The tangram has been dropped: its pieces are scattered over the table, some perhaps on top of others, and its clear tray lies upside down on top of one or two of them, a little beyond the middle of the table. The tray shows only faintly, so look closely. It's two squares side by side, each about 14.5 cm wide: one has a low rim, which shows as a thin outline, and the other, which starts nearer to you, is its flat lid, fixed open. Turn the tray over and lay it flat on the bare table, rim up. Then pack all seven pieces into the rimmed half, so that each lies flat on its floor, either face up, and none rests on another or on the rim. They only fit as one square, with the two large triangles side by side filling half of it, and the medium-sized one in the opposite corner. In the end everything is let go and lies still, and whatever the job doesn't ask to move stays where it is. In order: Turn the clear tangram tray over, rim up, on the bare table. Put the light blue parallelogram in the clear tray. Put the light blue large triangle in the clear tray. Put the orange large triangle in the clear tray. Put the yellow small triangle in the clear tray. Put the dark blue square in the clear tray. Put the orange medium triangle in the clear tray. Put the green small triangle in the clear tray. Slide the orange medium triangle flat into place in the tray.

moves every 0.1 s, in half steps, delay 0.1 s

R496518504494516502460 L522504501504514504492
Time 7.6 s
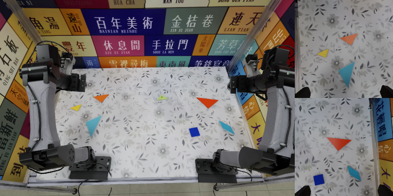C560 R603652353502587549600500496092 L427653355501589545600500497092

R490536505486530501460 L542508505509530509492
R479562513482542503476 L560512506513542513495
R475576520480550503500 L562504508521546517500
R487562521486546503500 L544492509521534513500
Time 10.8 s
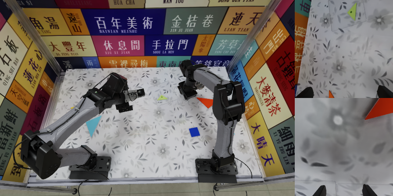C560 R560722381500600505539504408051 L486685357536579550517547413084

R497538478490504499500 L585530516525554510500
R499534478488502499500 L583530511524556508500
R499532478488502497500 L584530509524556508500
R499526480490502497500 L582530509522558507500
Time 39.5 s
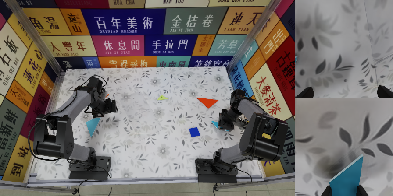C560 R604724335498600498475497403033 L452712348527596507595472512084

R457458511506456502500 L411518454488542527500
R461458512506460502500 L421518457488538525500
R451458513506456502500 L419520455490542527500
R443458514504450502500 L417522455490546529500
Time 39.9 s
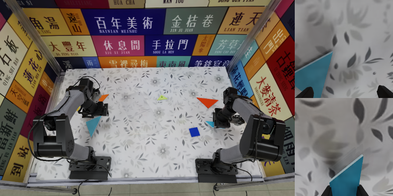C560 R597722336498600498494497400033 L440713346517598504599483496084

R429456515504444504500 L417528453492548532500
R425458515504444504500 L425534451492548534500
R423462515502444504500 L453546455490536523500
R419464513500444504500 L472552470493524516500
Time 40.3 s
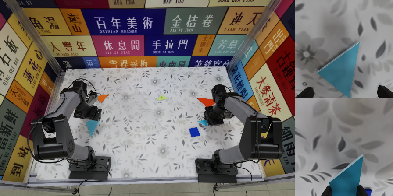C560 R585720339497600499523499403033 L430716341504600501597497476084

R417468513498444504500 L483542483495512510500
R417472511498444504500 L489530489496506506500
R417472511498444504500 L491522489496504504500
R415472511498444504500 L493522486494502502500
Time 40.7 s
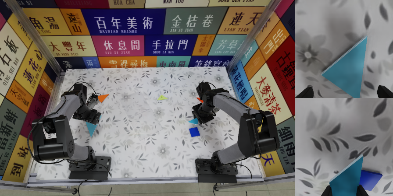C560 R572719341496600497547500412033 L429718341501600503596500471084

R443474508498460502500 L495522484492500501500
R443474508498460502500 L495522482490500501500
R439476508496456502500 L497520484492500501500
R449476509496464502500 L497514488494500502500
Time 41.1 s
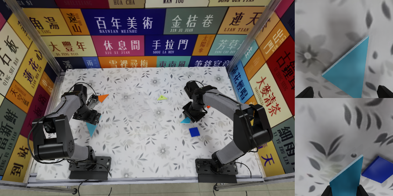C560 R561718342496600496565499424033 L428719340501600502596500470084

R441476508498458502500 L499508492
R437476506496456500500
R423476509496446500500
R417478509496442502500
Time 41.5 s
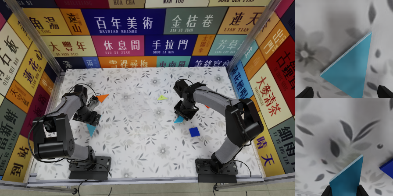C560 R547718344496600494581499442033 L428721339500600500596500470084

R423478507496442502500
R427478507496442500500
R430478505494440500500
R434480504494438500500
